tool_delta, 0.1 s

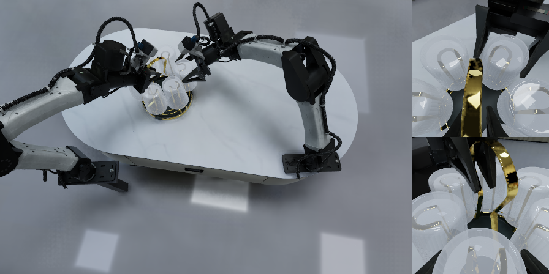R -95 704 506, -88 34 -32, -33 3 94, 78. L -180 672 476, 58 61 54, 68 -1 -73, 20. Camera 854, -1 94 35, 100 2 0

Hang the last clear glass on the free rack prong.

R515500487500500500499 L498498498501498500526
